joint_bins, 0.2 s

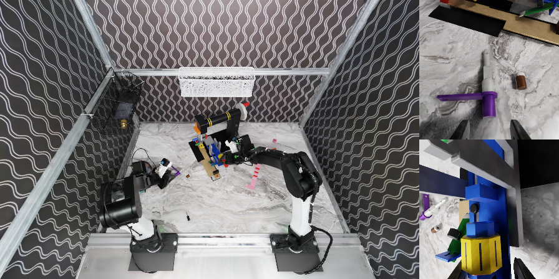R joints 27 116 73 -10 -29 22, 399 -13 62, 25 67 -70, 33 -74 -59, 44. L joints 18 91 31 0 49 47, 316 272 51, 55 -61 -57, -70 -71 8, 40. Camera -125 62 900, 63 0 -78, 0 -100 0

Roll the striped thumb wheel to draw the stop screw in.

128 127 128 128 128 128 119 128 128 128 128 128 128 108
